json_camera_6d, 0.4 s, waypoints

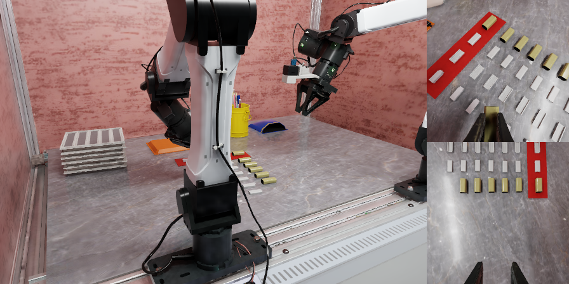R 253 -92 863, -45 87 19, -29 -35 89, 31. L -30 14 790, 41 52 75, 81 18 -56, 15. Camera 360, 0 -95 -32
{"right": {"position": [0.253, -0.092, 0.863], "rotation": [-0.843, -0.350, -0.408, -0.287, -0.348, 0.893], "gripper": 0.031}, "left": {"position": [-0.030, 0.014, 0.790], "rotation": [0.430, -0.836, 0.341, 0.805, 0.184, -0.563], "gripper": 0.015}}

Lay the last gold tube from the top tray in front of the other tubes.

{"right": {"position": [0.272, -0.098, 0.874], "rotation": [-0.866, -0.307, -0.395, -0.304, -0.305, 0.903], "gripper": 0.032}, "left": {"position": [0.039, 0.026, 0.768], "rotation": [0.530, -0.818, 0.224, 0.665, 0.237, -0.708], "gripper": 0.009}}
